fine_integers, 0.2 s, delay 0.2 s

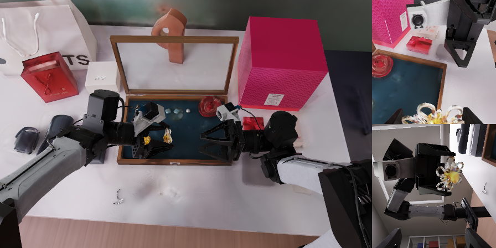R 301 -79 189, 2 100 0, -7 1 -100, 70. L 337 17 165, 8 -90 -42, -99 -13 10, 62. Camera 24 -13 807, 48 -3 -88, -7 -100 0
30078,-7924,18872,-15650,672,378,6968,33716,1704,16523,16614,-13679,9564,6204

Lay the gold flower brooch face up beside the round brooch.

29367,-7999,17966,-15723,860,903,6988,35837,2100,12000,20073,-15886,6349,5570
